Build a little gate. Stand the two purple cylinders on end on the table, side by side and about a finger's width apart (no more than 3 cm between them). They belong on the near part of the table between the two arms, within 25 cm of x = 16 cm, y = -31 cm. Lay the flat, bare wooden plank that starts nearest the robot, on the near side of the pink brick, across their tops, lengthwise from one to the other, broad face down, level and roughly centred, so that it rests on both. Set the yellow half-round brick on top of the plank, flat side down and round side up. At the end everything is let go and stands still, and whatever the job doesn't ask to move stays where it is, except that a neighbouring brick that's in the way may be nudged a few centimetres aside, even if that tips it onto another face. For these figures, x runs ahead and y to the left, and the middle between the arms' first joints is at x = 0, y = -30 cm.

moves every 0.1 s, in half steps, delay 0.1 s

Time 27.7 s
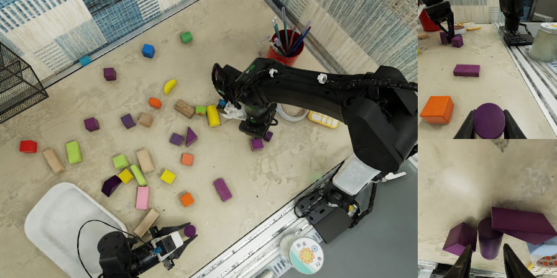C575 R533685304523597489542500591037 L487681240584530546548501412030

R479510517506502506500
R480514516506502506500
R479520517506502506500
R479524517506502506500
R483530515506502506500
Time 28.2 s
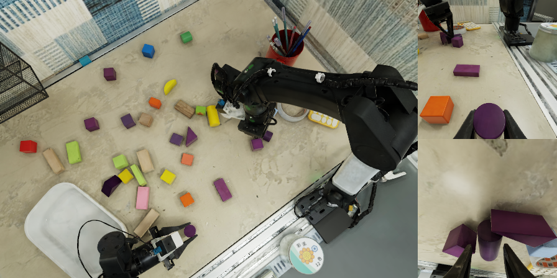C575 R533686304523597489542501591037 L487681240584530546548501412030

R483536515506502506500
R484536513506502506500
R486538515506502506500
R488542511506502506500
R490544512506502506500
R491546511506502506500
R491546511506502506500
R491544511505502503500
R491544511505502503500
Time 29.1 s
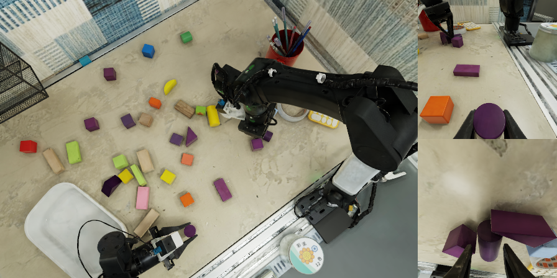C575 R533686304523597489542500591037 L487681240584530546548501412030

R491546511
R489546510
R491546511
R489544510
R489544510
R491546511
R491546511
R489546510
R489544510
R491544511
R492528509
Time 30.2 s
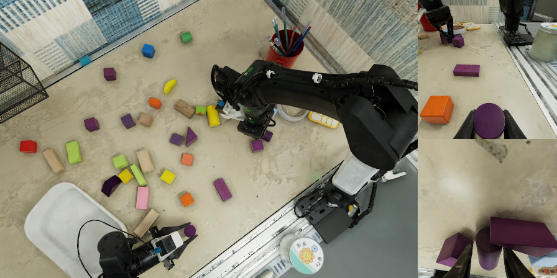C575 R534692304524596488542501591037 L487681240584530546548501412030

R483500515506500509500
R486496515506500509500
R486496515506500509500
R486496515506500509500
R486496515506500509500
R486496515506500509500
R486496515507500507500
R486496515507500507500
R486496515506500509500
R486496515506500509500
R481494518506500509500
R476492522506500509500
R474490521507500507500
R477490521506500506500
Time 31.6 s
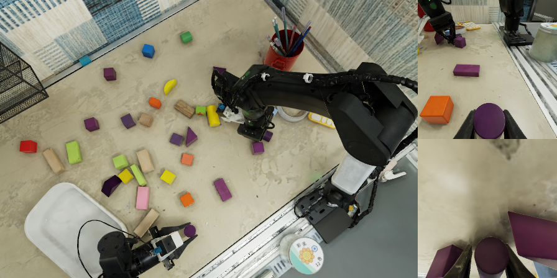C575 R532692305522597490542499591037 L487681240584530546548501412030

R487490513502500504495 L500500500500500500517
R502492501497500498495 L500500500500500500517
R506492494496500495494 L500500500500500500511
R507492493496500495494
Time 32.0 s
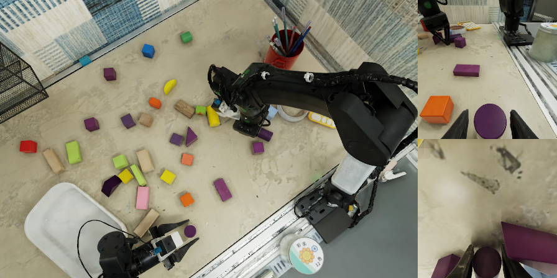C575 R529692307518598493542498591031 L487681240584530546548501412046

R509492494494500494494
R509494494496500495494
R508496496496500495495
R506498494497500498495
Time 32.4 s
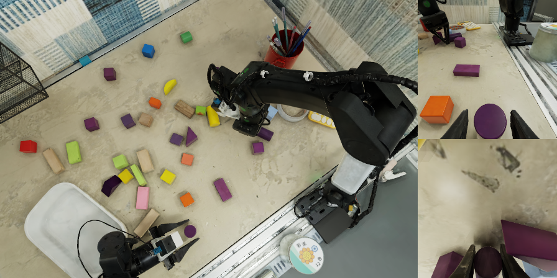C575 R530691307520598492542499591030 L487681240584530546548501412046

R504478498498500499507 L493490496
R501458498 L486478493
R498432499 L481468490
R500412500 L481462490502504501500
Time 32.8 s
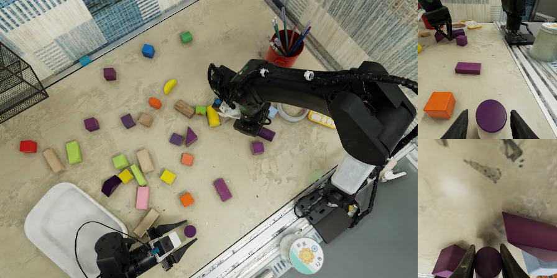C575 R530688307522597490542499591030 L484679240582531548550501413046

R502410482503496514500 L485468490496504502500
R508416462502492523500 L486472488493504503500
R512444438499486535500 L488476485491504503500
R511472421494482542500 L487476487491504503500
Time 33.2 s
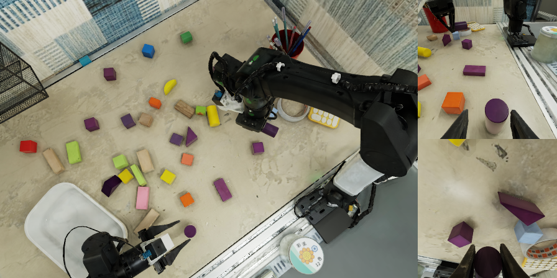C575 R530677305515599493541500591030 L481675240581533548550503414046

R500494416494478546500 L488480500481502514500
R478498424495476552500 L488484511475498524500
R460496433496474557500 L486490522468494534500
R451494437497472560500 L486502522465490539500
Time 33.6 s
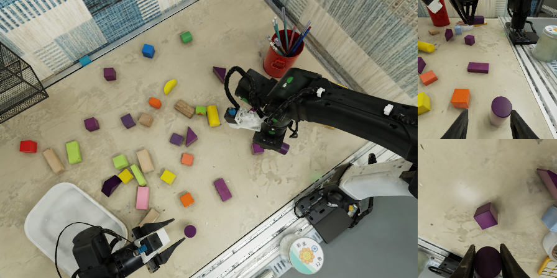C575 R534675292499599489532511594030 L478671241578542546551500414046

R447494439497472560500 L482510517461488541500
R445492438497470560500 L476512515460486543500
R444490437495470559500 L468508515459484545500
R441488437494470561500 L465510513459484545500
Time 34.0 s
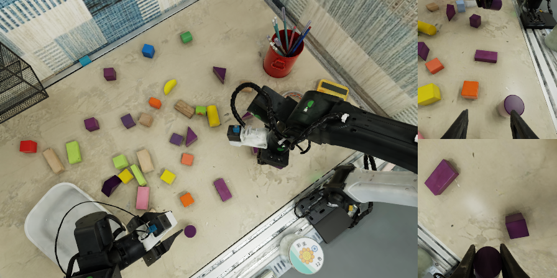C575 R530675280476596484515520597030 L475671246564565540555497417046

R439486436494468561500 L460512507457484544500
R437486435494468561500 L456514502457484544500
R436482437494468563500 L453510498457484544500
R436480437494468563500 L454506496459486545500
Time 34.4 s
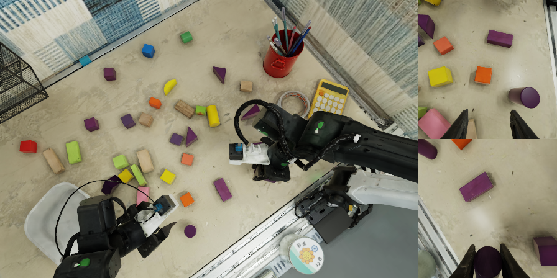C575 R526676271461589476498526597030 L470672249549581531561494421046

R436476437493468565500 L455504492460486546500
R435472436493468565500 L453502488460486546500
R434470437493468565500 L453502484460486546500
R432466439492468567500 L453500481459484547500
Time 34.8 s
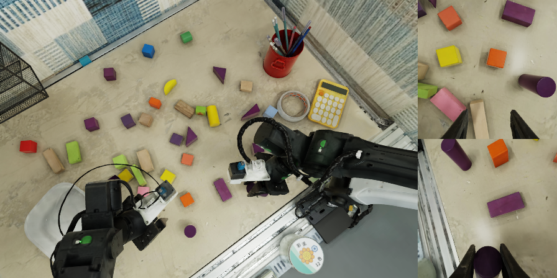C575 R520677259447576463475527593030 L464673249528595516567493426046

R433464442492470567500 L455498473459486547500
R434462444492470567500 L456496469459486547500
R434460447493470562500 L457494460462486547495
R435458450493470562500 L458494455461486549495
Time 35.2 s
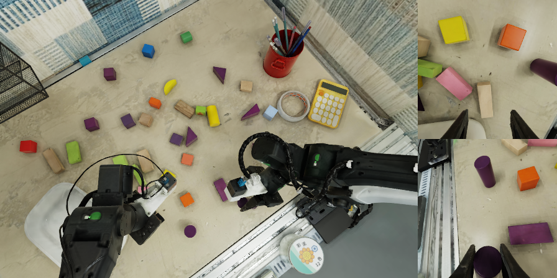C575 R514678250439563452457525587030 L458673248507600499572494431045

R435454453493470562500 L460508455463486545494
R440452453493470562500 L463522459467486543500
R439450455493470562500 L470518469476490532500
R443452455494468561500 L479506477486494522500
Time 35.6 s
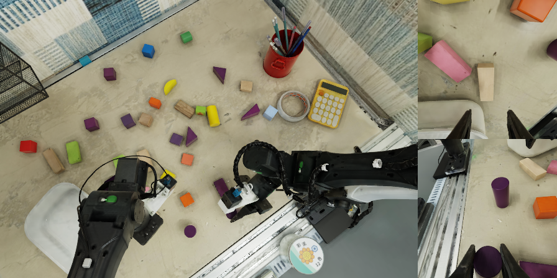C575 R506678244436549441442520579030 L454677242491598484577496436039

R448454456493468558500 L487494484493498514500
R453458462497472553500 L490492486493498510500
R459460468497476548500 L493492486495500508500
R467466474500482540500 L494492487493500507500
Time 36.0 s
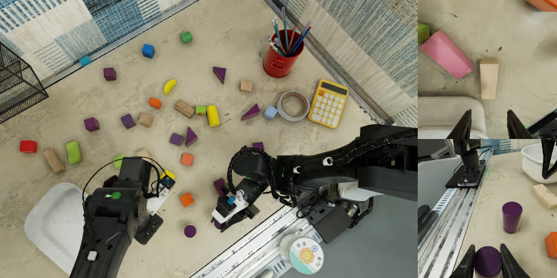C575 R500677238437536431430513571030 L453677242488598482578498438039

R475470476500486536500 L495494489494500506500
R478472479501488532500 L497494493
R482476481500490529500 L498496499
R483480482500490526500 L501496503
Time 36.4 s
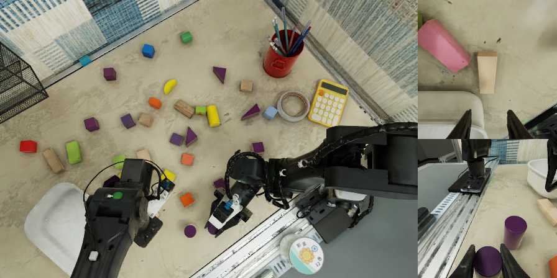C575 R496677235438529427425506566030 L452677240485597479578498438039

R485482483499490523500 L501498506
R488482485498492521500 L501498506
R493484488499494516500
R498484492500496512500
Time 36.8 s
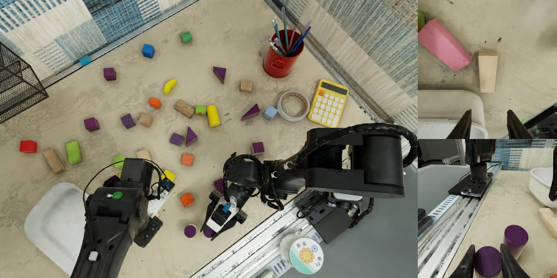C575 R494677233439525425422501563030 L452676240485597480578499438039

R500484493500496512500
R502484494499498509500
R502484494499498509500
R501484496499498509500
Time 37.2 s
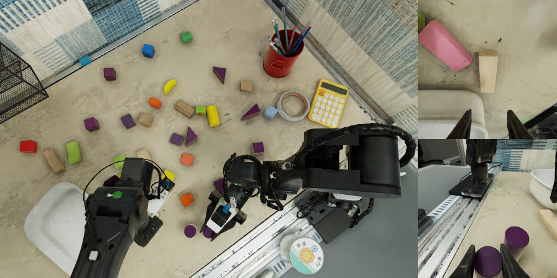C575 R494676233439525424422501563030 L452676240485597479578499438039

R499486497499498509500
R501490498500498507500
R504494498
R504498498
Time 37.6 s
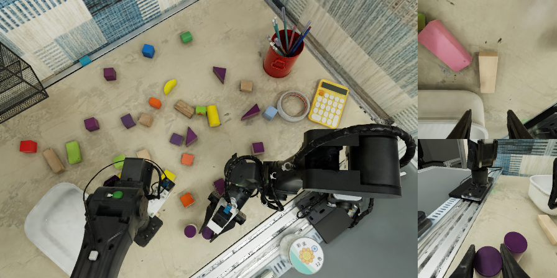C575 R494675233439523424422498562030 L452676240485597479578499438039

hold
hold
hold
R498498492 L502516504
R495496485499500502500 L503532509
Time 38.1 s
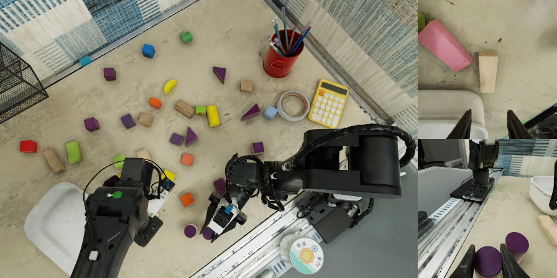C575 R494675232439522424421498562030 L452676240485597479578499438039

R491494477496500502500 L503550509502502501500
R485496478495504504500 L503558507
R484498485496506502500 L502554501
R481498490497508505500 L501546503
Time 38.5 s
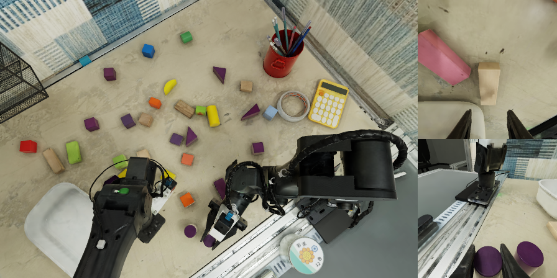C575 R495675228442520421419499559030 L453682241485597479578498437039

R480496494497508505500 L501540503
R481498497497508505500 L500536500
R481496497497508505500 L499532497
R482496502498508506500 L501530496
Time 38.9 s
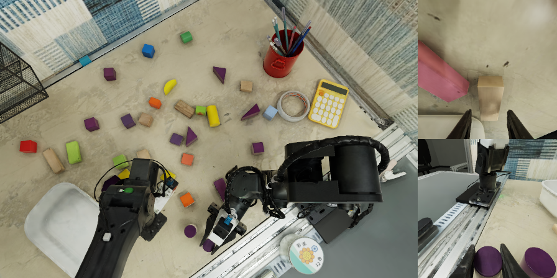C575 R494675225442518421420500559030 L453687242485597480578499437039

R483500503498508506500 L501528496
R484502506498508506500 L500524493
R484504506499506504500 L500518493
R486504507498506506500 L498514492
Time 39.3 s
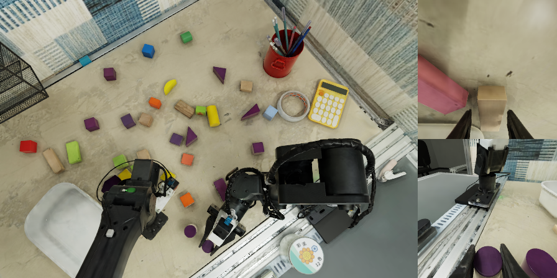C575 R494676225441517421420500560030 L453690243485597481578499437039

R486500507499506504500 L499512490
R486498507499506504500 L499510490
R487498506501506503500 L499510487
R487498506501506503500 L499510487
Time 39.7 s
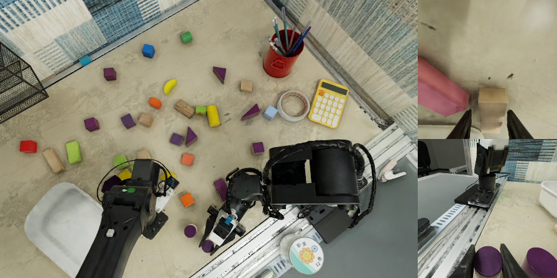C575 R494676225440515421420499560030 L453690243485597481578500437039

R487500506501506503500 L499508490
R487500506 L499504497
R488500507
R491498503
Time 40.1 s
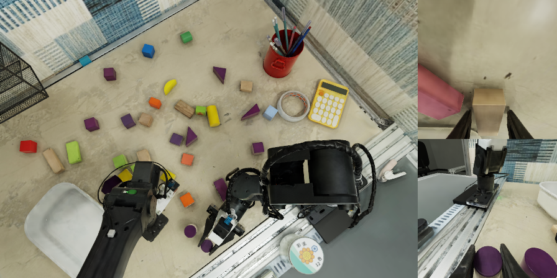C575 R493676225439515422421498561030 L453691242485597480578499437039

R495500504
hold
hold
hold
